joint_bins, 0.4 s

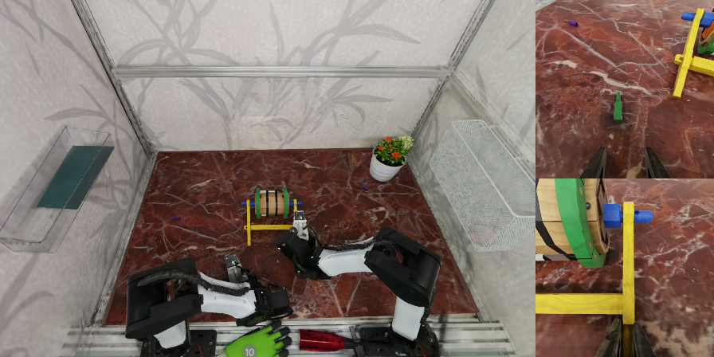R joints 54 108 47 9 41 39, 323 -45 29, 81 0 -59, 1 -100 1, 10. L joints -75 94 36 -43 -57 -103, 187 159 47, 79 32 -53, 38 -92 2, 34. Camera -124 66 885, 63 -1 -78, -1 -100 1

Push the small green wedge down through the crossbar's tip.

128 128 128 128 128 128 0 135 130 125 135 128 134 93
